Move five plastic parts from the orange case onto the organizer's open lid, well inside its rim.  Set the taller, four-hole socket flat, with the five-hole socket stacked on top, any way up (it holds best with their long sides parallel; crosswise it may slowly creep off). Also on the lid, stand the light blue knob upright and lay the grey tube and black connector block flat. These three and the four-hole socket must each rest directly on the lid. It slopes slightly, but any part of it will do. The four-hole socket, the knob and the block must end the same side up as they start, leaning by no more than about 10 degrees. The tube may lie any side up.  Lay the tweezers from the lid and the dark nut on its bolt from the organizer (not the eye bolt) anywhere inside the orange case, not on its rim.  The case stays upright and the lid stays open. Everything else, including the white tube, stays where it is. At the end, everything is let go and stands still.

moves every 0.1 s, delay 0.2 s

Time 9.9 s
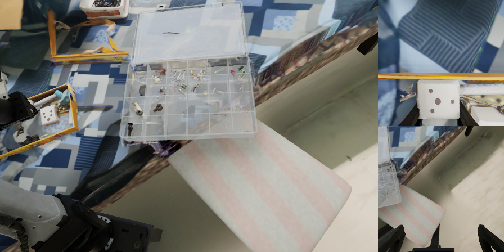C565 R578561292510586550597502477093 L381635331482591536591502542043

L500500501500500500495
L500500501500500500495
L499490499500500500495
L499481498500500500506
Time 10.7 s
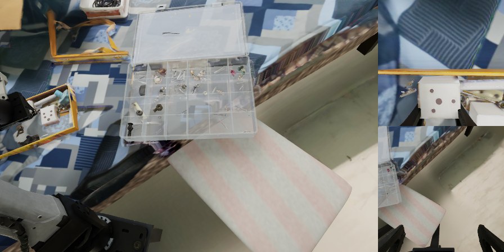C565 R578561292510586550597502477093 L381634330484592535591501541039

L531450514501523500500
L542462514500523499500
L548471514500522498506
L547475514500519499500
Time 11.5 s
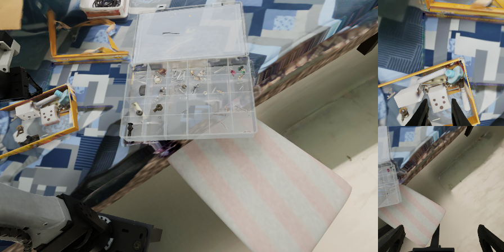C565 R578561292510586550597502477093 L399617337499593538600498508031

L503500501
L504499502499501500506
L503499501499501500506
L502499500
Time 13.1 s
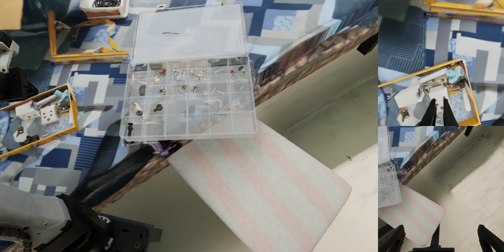C565 R578561292510586550597502477093 L397618336498592538600498509012

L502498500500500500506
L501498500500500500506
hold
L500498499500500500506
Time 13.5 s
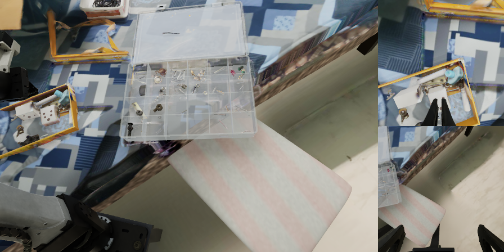C565 R578561292510586550597502477093 L398618337498592538600498509007

hold
L500498500500500501506
L500498500500500500506
hold
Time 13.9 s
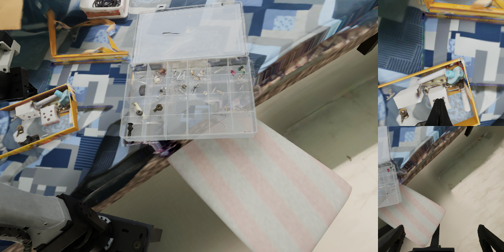C565 R578561292510586550597502477093 L398618337498592538600498509002

L500498500500500500506
hold
L498500499503499501540
L495501498506498502540
L491503496512495503540
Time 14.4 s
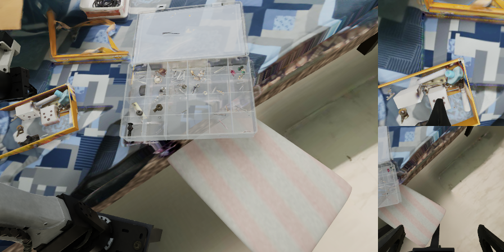C565 R578561292510586550597502477093 L398618337498592538600498509009

L485500497519494505519
L479495500524492507510
L477491506527492508500
L477489510528493508500
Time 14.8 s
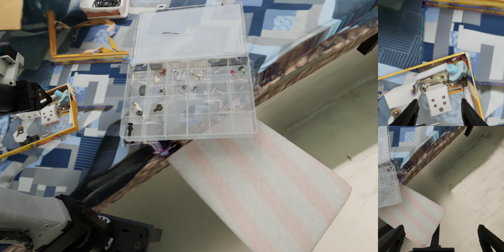C565 R578561292510586550597502477093 L397623332496590543599498512057

L477487511528493508500
L478485511526494508500
L479483511525494508500
L482480512520496507500
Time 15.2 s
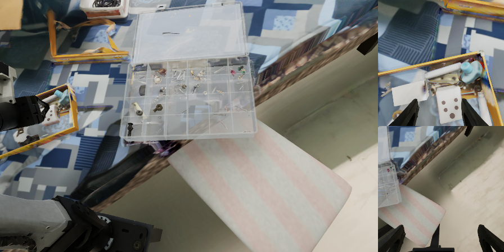C565 R578561292510586550597502477093 L393627330489580559598499520057

L484481511518496506500
L485483509517496505500
L488488505514497504500
L489491504513497503500
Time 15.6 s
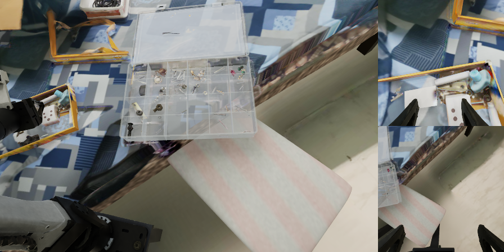C565 R578561292510586550597502477093 L390625331482569570597500524057

L489493504512497503500
L490495503511497502500
L491495502510497502500
L491493503509498502500
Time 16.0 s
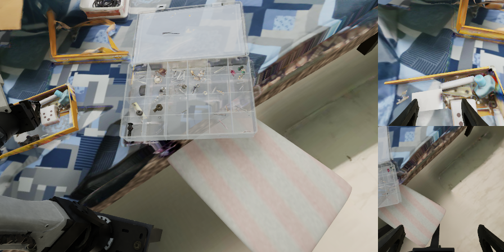C565 R578561292510586550597502477093 L388624331479563575596501527057

L493493503508498502500
L494494503507498501500
L496495502505499500500
L496495501504499500500
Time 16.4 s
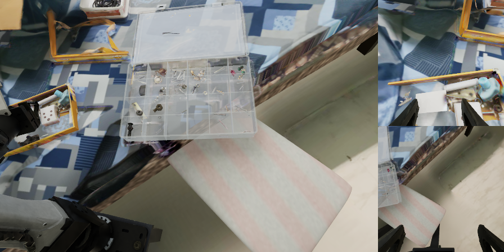C565 R578561292510586550597502477093 L386624331476558578596500529057

L496495501503499500500
L496496501503499500500
L496496500503499500500
L496496501503499500500
L496496501503499500500
L497496501503499500500
L497497500503499499500
L497497500503499499500
L497497500
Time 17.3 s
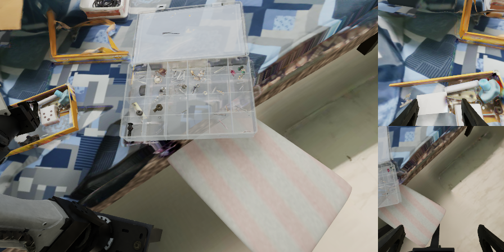C565 R578561292510586550597502477093 L386624331476556579596500529057

L497497500
L497497500
L497497501
L497497500
L497497500
L497497500
L497497501
L497497500
L498498500
L498498500
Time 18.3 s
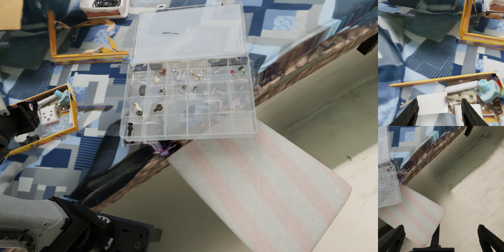C565 R578561292510586550597502477093 L386624331476556580596500529057

L498499500
L498499500
L498499500
L498499500
L498499500
L498499500
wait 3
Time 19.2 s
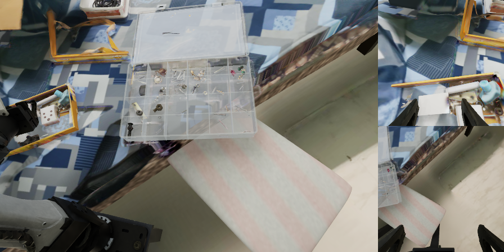C565 R578561292510586550597502477093 L385623331476555580596499529057

hold
hold
hold
L499503500
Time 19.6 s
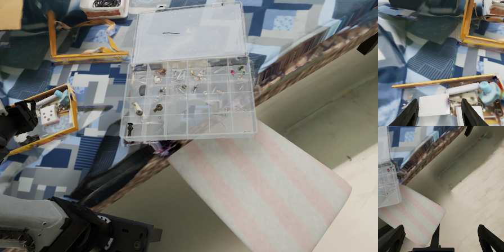C565 R578561292510586550597502477093 L385623331476554581596499530057

L498506500
L497505500
L497505501500499501500
L496504501
L497504501
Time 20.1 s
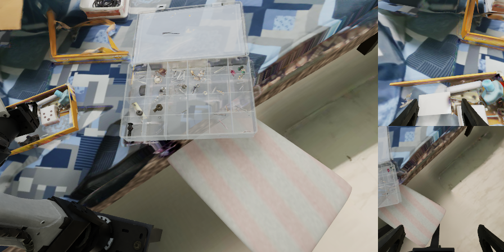C565 R578561292510586550597502477093 L385625331476555580595498530057

L497505501
L497505501
L497505501
L497505501
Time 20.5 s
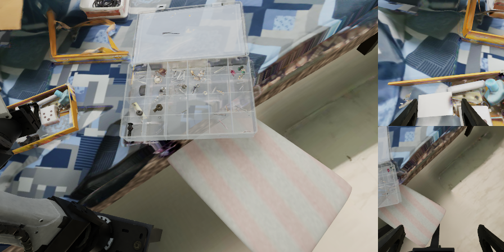C565 R578561292510586550597502477093 L384627331476555580595498530057

L497506501
L497504501
L498504501
L499504500
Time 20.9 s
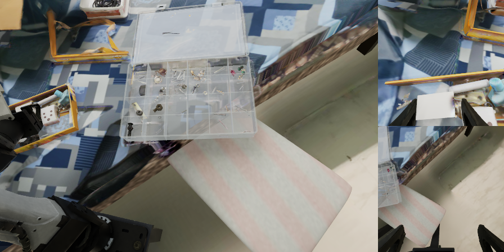C565 R578561292510586550597502477093 L384629332476554580595498530057

L499504500
L500504499
L500502500
L499502500
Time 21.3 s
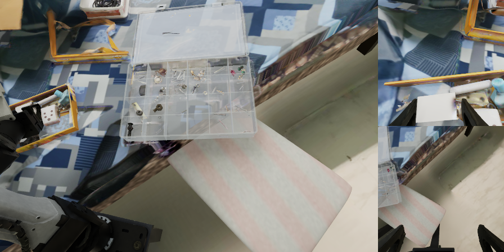C565 R578561292510586550597502477093 L384630332475554581595499530057

hold
hold
hold
hold
hold
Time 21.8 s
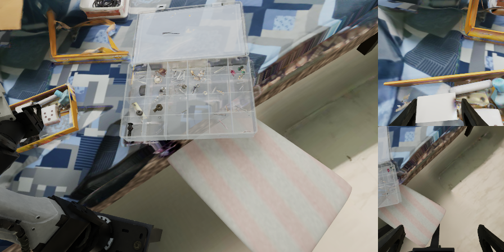C565 R578561292510586550597502477093 L384630332475554581595499530057

hold
hold
hold
hold
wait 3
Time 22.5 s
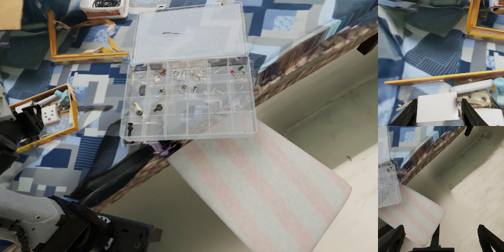C565 R578561292510586550597502477093 L383630332475554580595499531057

L500500500500500500495
L500500500500500500495
L501500500500500500490
L501500500500500500490
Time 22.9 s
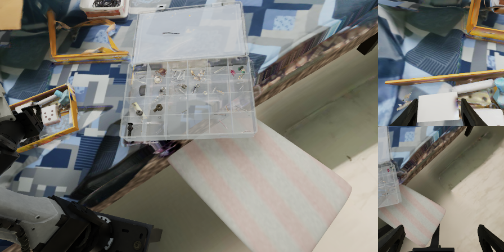C565 R578561292510586550597502477093 L383630332474554580595499531054

L500500500500500500490
L500499500500500500490
L501499500500500500490
L501499500500500500490
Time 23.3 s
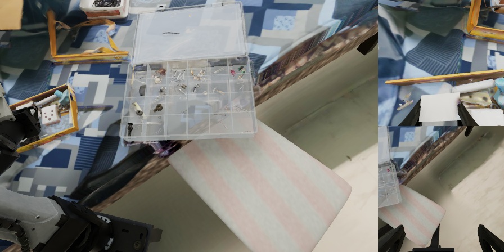C565 R578561292510586550597502477093 L383630332474554580595499531042

L500499500500500500495
L500499500500500500495
L500500500500500500495
L500500500500500500505
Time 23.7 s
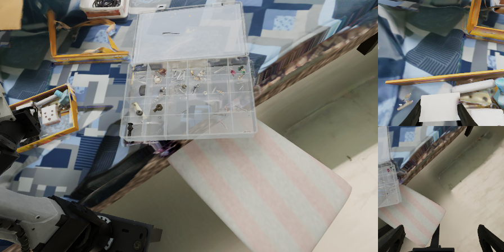C565 R578561292510586550597502477093 L383630332474554580595499531041

L500499500
hold
L500491499
L500482498
L501471498499499499500
L501460499499499499500
L506454504496495495500
L512456507493491489500
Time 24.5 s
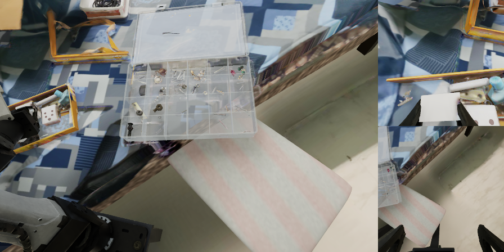C565 R578561292510586550597502477093 L384627331475556579595498531041

L524464510489487483500
L530473508486484479500
L535482505484482478500
L536485504484481479500
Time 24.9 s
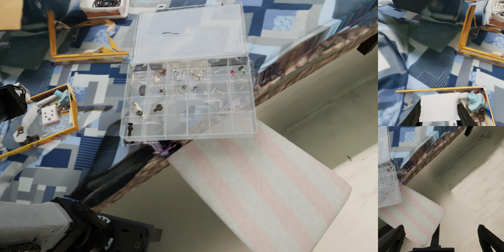C565 R578561292510586550597502477093 L388612336474561575593494536041

L526490499487483484500
L526490500488483486500
L528490502489483486500
L528487506491485488500
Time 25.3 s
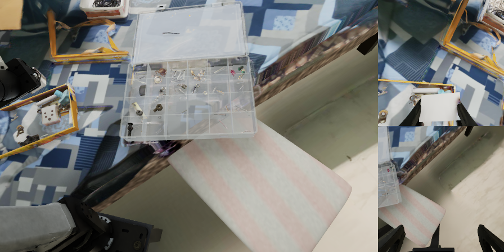C565 R578561292510586550597502477093 L399609341479576562586484548041

L532490510491485488500
L532497509489484487500
L533500509489484487500
L535500509489484487500
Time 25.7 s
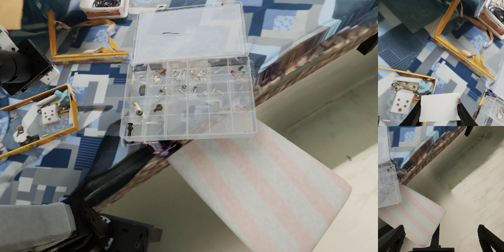C565 R578561292510586550597502477093 L409606345483583552579480558041

L535499509489483487500
L530498509490484488500
L531498509489484488500
L533499508489483487500
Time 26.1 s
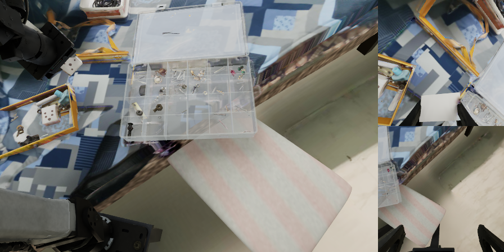C565 R578561292510586550597502477093 L421607351489590541569478568041

L531499507489485489500
L534501507489485488500
L535502507488485487500
L533502506489486487500
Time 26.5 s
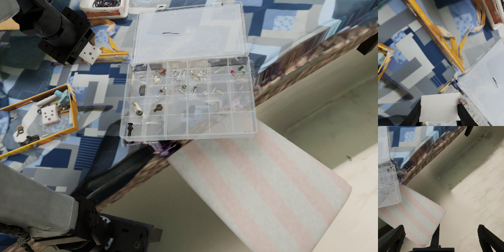C565 R578561292510586550597502477093 L431608356495595531558477578041

L537503506488486486500
L539504506487486486500
L536503506488487487500
L538505505487487486500
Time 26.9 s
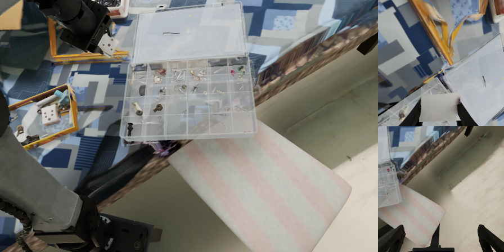C565 R578561292510586550597502477093 L441609362502597523546479586041

L539506504486487485500
L536505504487488486500
L538507504487488486500
L540507503486487486500
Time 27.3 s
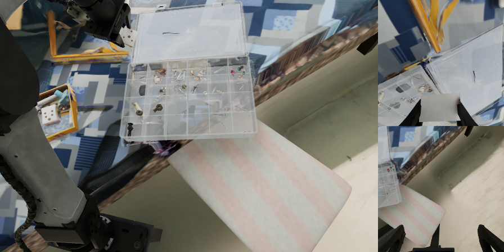C565 R578561292510586550597502477093 L452612368512598515534481592041

L532505501488489488500
L535507502487489488500
L536508502486488487500
L528505501489491490500
